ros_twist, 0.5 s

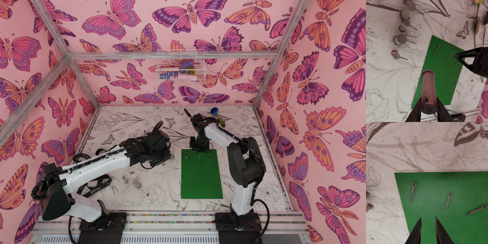R 330 -126 73, 5 20 -98, -7 -98 -20, 18. L 245 19 168, 37 -35 -86, 27 -84 46, 19. Camera -126 -62 882, 63 1 -78, 0 -100 -1

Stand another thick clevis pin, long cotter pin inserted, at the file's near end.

right_twist: {linear: {x: 0.010, y: -0.019, z: -0.067}, angular: {x: -0.15, y: 0.04, z: -0.10}}
right_gripper: {position: 0.018}
left_twist: {linear: {x: -0.024, y: 0.020, z: 0.003}, angular: {x: 0.22, y: 0.27, z: 0.58}}
left_gripper: {position: 0.000}
